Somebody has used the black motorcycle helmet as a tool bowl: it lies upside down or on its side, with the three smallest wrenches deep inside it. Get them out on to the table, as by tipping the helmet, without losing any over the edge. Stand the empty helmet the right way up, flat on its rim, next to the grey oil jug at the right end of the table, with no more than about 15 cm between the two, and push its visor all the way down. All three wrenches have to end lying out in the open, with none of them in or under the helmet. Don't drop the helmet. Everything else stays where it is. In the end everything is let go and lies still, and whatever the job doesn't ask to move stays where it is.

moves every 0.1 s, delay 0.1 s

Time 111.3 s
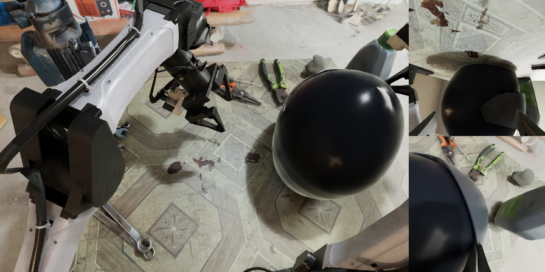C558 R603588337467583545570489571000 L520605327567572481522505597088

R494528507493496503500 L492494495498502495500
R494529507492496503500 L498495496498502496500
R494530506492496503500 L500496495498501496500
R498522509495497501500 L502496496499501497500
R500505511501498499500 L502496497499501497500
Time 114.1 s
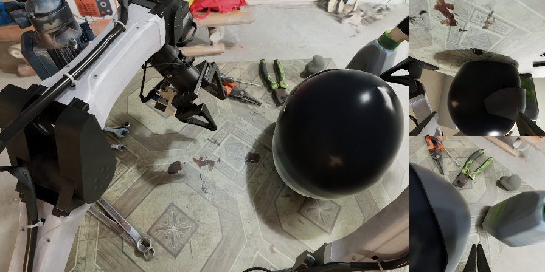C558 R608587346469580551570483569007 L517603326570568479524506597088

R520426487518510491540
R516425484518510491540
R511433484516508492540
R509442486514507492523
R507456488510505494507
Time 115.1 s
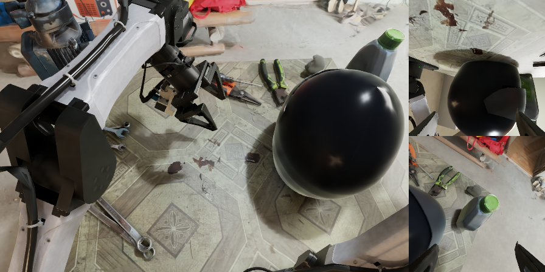C558 R617562344485568571575461553089 L517603326570568479524506597088

R501482489503502497500
R500484488502502498500
R500486490502502498500
R499488494502501497500
R498492497
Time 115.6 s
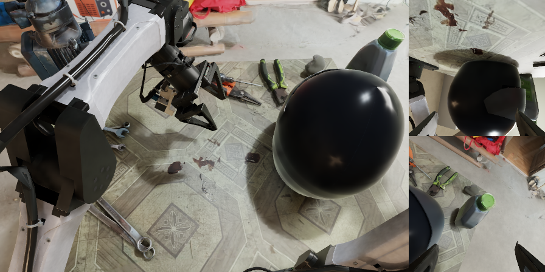C558 R617558342488567573575458551089 L517603326570568479524506597088

R500498499
R501503501
R502503501
R502503501
R502503501
R502504501
R502504501
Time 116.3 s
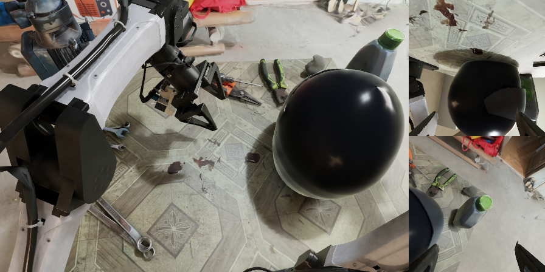C558 R617556341489566574575456550089 L517603326570568479524506597088

R502504501
R501504501
R501504501
R501504501
R501504501
R501503501
R501503501
R501503501
R501503501
R500503501
R500502501
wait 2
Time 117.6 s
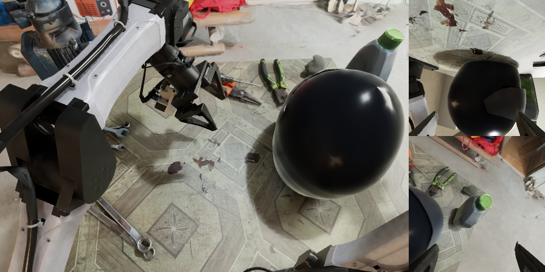C558 R617556341489566574575456550089 L517603326570568479524506597088

done
